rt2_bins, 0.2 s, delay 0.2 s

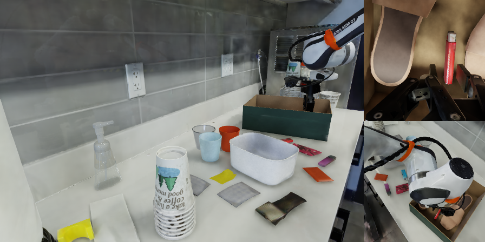R 481 -454 54, -2 0 -100, 50 -87 -1, 30. Camera 84 534 373, 75 -58 -32, -62 -79 -4

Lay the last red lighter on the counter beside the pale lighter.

0 128 128 128 128 128 128 165
